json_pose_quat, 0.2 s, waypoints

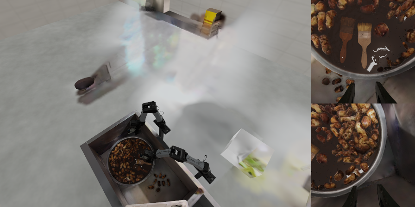R 272 -441 -72, 40 -9 -91, -22 -98 0, 32. L 321 -128 -118, 21 -24 -95, -74 -67 0, 33. Camera 532 257 1447, -37 -47 -80, -78 62 0
{"right": {"position": [0.272, -0.441, -0.072], "rotation": [0.022, 0.972, -0.108, 0.207], "gripper": 0.032}, "left": {"position": [0.321, -0.128, -0.118], "rotation": [0.067, 0.901, -0.402, 0.149], "gripper": 0.033}}

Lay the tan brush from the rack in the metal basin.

{"right": {"position": [0.273, -0.441, -0.071], "rotation": [0.022, 0.972, -0.108, 0.208], "gripper": 0.033}, "left": {"position": [0.318, -0.125, -0.121], "rotation": [0.065, 0.902, -0.402, 0.143]}}
